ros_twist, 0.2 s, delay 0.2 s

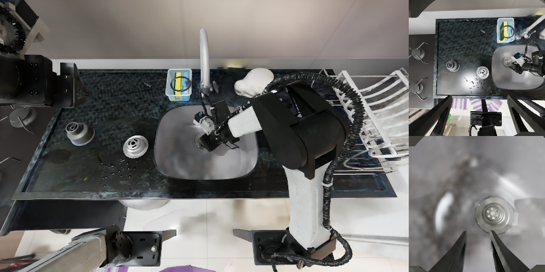R 366 2 -88, 18 45 -87, 70 -68 -20, 40. L 272 276 315, 47 2 -88, 1 -100 -1, 94. Camera 56 10 559, 46 -1 -89, -1 -100 1

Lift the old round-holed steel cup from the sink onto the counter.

right_twist: {linear: {x: -0.001, y: 0.000, z: 0.007}, angular: {x: 0.01, y: -0.01, z: -0.01}}
right_gripper: {position: 0.040}
left_twist: {linear: {x: 0.000, y: 0.000, z: 0.000}, angular: {x: 0.00, y: 0.00, z: 0.00}}
left_gripper: {position: 0.094}
